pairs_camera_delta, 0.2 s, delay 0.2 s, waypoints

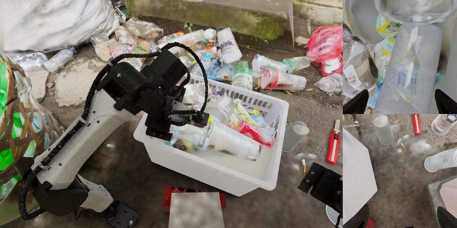R 370 177 515, 30 14 94, 81 49 -33, 94. L 7 10 610, 34 26 90, -28 94 -17, 93. Camera 832, -1 -50 -87

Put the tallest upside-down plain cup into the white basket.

R: position x=+70 y=+21 z=+39 rotation rx=-0.6 ry=+24.9 rz=+25.6 grip=-7 | L: position x=-76 y=-44 z=-88 rotation rx=+4.6 ry=+4.5 rz=-28.5 grip=+1
